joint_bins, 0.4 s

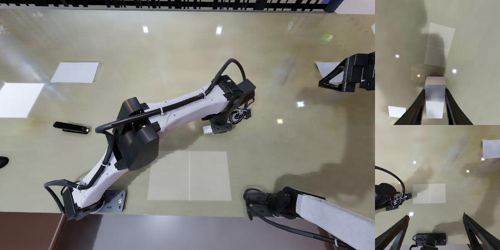R joints -14 76 98 -84 -6 -11, 270 -357 307, 48 0 -88, -2 -100 -1, 92. L joints -56 147 133 -71 3 21, 278 -125 23, 1 -11 -99, -98 -21 1, 32. Camera 53 -5 549, 41 1 -91, 2 -100 0

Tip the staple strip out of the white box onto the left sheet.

128 128 128 128 128 128 255 128 126 124 131 128 128 44
